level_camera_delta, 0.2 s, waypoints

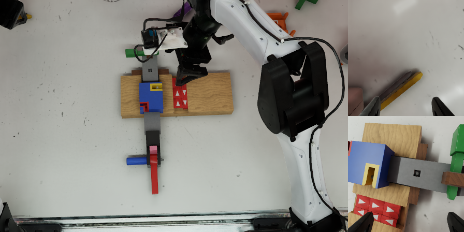R 33 795 380, -40 88 -26, -24 17 96, 92. L -361 814 517, 17 94 30, 87 -1 -49, 59. Camera 854, 4 95 31, 100 -4 0

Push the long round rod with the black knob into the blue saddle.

R500500500500500500501 L503500506501501500501
